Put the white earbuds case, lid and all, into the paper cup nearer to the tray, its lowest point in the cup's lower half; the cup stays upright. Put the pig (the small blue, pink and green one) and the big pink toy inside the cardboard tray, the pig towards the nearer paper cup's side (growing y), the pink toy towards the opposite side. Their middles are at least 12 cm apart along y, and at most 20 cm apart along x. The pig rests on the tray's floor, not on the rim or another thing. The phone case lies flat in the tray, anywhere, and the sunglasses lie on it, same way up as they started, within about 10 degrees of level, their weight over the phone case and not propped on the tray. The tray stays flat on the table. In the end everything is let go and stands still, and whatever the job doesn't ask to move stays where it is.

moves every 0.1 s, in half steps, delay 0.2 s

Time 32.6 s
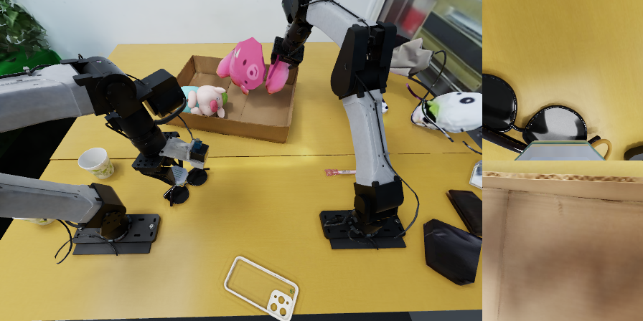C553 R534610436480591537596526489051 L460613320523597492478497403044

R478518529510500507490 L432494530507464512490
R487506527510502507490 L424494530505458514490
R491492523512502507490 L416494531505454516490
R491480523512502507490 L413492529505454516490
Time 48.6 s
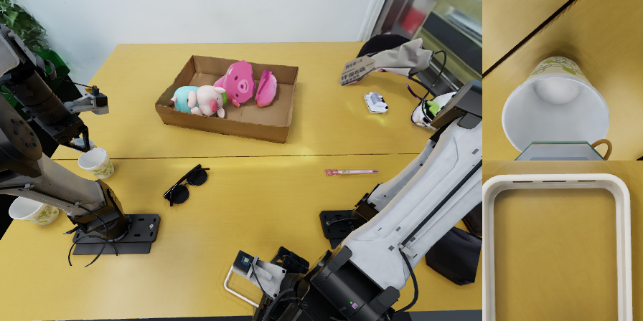C553 R511637266462590520545499590092 L396609341500600500580500439044

R498516496498496496500 L494572508500500500490
R500514494498496496500 L500570500
R502512494498496496500 L500562500498500500490
R502512494498496496500 L500544500
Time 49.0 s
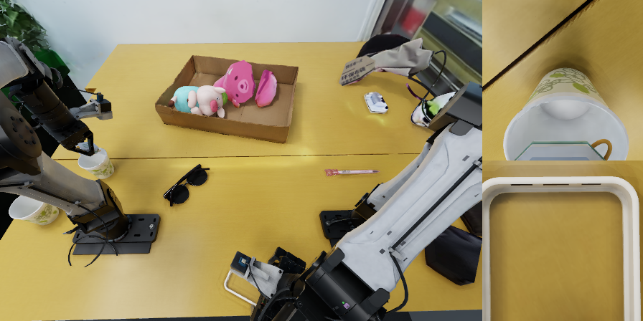C553 R511638266462590520544498590092 L396616342500600501580501439044

R502512496498496494500 L500534500500500500490
R502510496500496494500 L498522500
R502510498 L500516498
R504510500500498494470 L502514498
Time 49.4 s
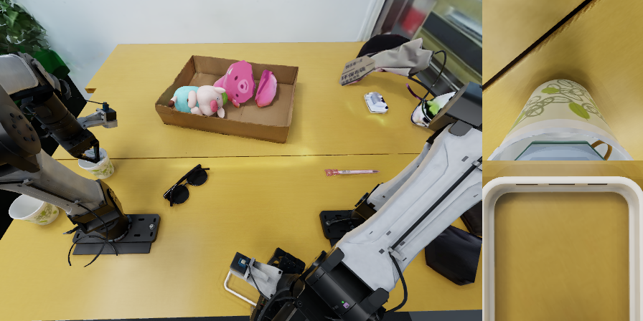C553 R510639265461590519543499590092 L396622341500600500580500439044

R506510500502498494470 L502512496
R508508506502500494484 L502512496
R508508506502500496488 L504512496
R508508506502500496488 L504510496
